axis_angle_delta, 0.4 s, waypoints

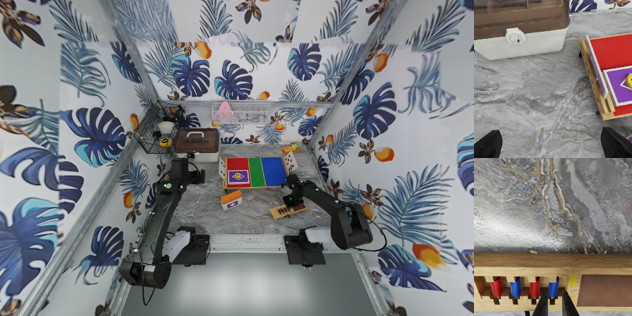R 194 -265 48, 0 -1 -100, 30 -95 1, 14. L 285 278 270, 73 -7 -68, -10 -100 0, 89. Camera -122 62 899, 63 0 -78, 0 -100 1

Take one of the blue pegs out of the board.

right position: -0.2 0.1 -0.8; rotation: 0.46 -0.65 -0.60 2.2; gripper: 1.3
left position: 0.0 0.0 0.0; gripper: 9.0
